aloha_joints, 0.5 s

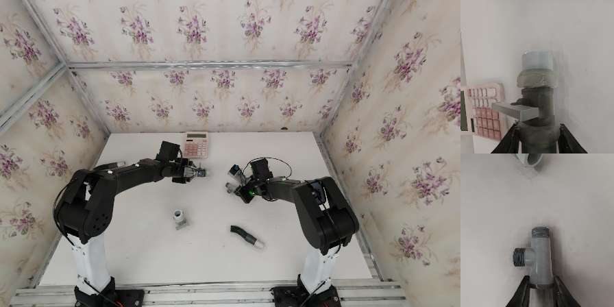R joints 19 109 56 -4 -23 -25, 382 -107 22, 35 53 -77, 78 -62 -6, 25. L joints -20 118 76 -11 14 80, 465 92 48, 47 -43 -77, -82 12 -57, 40. Camera -57 -60 791, 64 -2 -77, -2 -100 1
[-0.347, 2.059, 1.333, -0.200, 0.250, 1.400, 0.43, 0.325, 1.901, 0.972, -0.065, -0.402, -0.435, 0.27]

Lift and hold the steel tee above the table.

[-0.348, 2.079, 1.478, -0.362, 0.415, 1.894, 0.00, 0.347, 1.888, 0.949, 0.017, -0.461, -0.493, 0.00]
